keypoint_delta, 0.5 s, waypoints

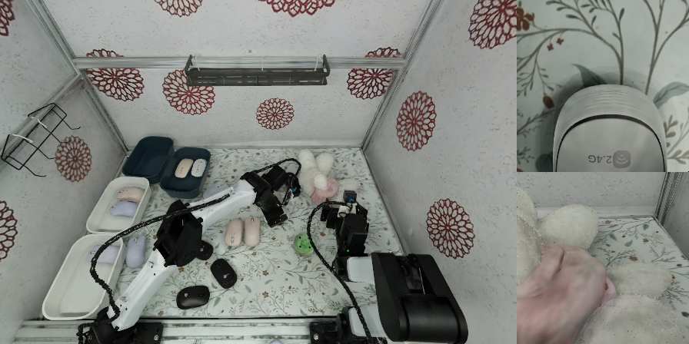R 281 673 422, 18 24 95, 98 -7 -16, 91. L 64 765 438, 31 94 14, 38 1 -93, 84. Camera 796, 0 77 64, 100 0 0

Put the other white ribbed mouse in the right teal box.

R500500500500499500500499500 L502507499504499496498501503
